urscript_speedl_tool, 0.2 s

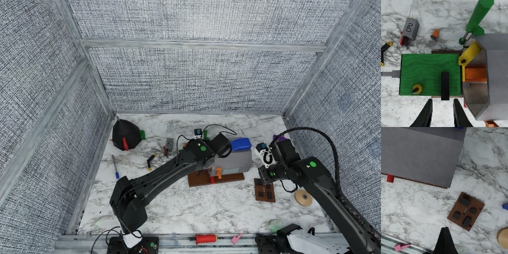R 312 703 330, -15 92 37, 94 1 35, 0. L 52 691 394, -6 84 54, 99 -2 13, 27. Camera 900, 2 78 63, 100 -3 0

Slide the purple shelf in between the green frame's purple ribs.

speedl(in_tool([0.000, 0.000, 0.000, 0.00, 0.00, 0.00]), a=5) # right
rq_move(255) # right
speedl(in_tool([0.000, 0.001, 0.000, 0.00, 0.00, 0.00]), a=5) # left
rq_move(179) # left
